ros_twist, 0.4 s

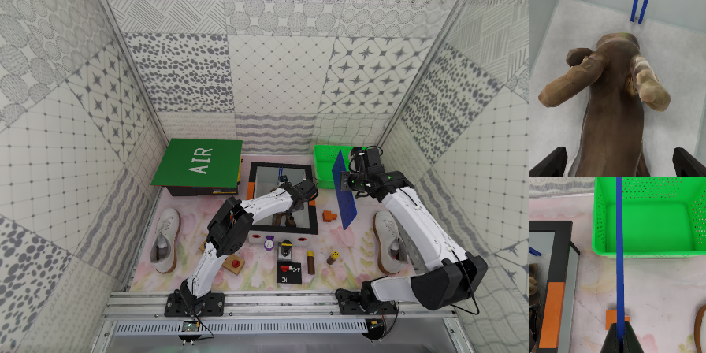R 361 -248 261, 65 -3 -76, -5 -100 -1, 5. L 371 -27 81, 53 9 -84, 19 -98 1, 85. Camera -132 80 886, 63 -2 -77, -1 -100 2

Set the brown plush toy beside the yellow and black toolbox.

right_twist: {linear: {x: 0.000, y: 0.000, z: 0.000}, angular: {x: 0.00, y: 0.00, z: 0.00}}
right_gripper: {position: 0.000}
left_twist: {linear: {x: 0.008, y: 0.008, z: -0.028}, angular: {x: 0.02, y: 0.02, z: 0.01}}
left_gripper: {position: 0.085}
